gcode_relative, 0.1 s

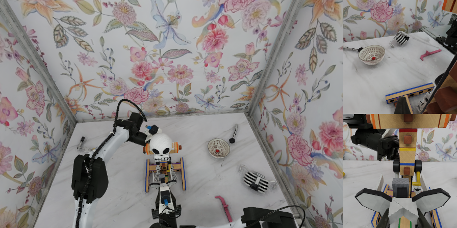R 210 0 175, 99 8 -9, 8 -100 -3, 29. L 401 -12 176, -27 -92 -27, -96 29 0, 0. Camera -60 -28 866, 70 -3 -72, -6 -100 -2

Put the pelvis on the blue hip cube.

T1 G91 G1 X2.6 Y0.1 Z-0.3 A0.0 B0.0 C-0.7 S0.3
T2 G91 G1 X-2.0 Y0.9 Z-1.0
